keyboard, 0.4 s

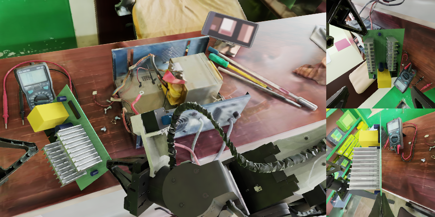R -35 409 180, -82 37 45, 58 52 63, 2. L -168 353 149, 55 55 63, -62 77 -14, 93. Camera 573, 10 80 60, 99 -12 0

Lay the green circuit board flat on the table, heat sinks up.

R> a1 r1 x2 L> d5 f7 w7
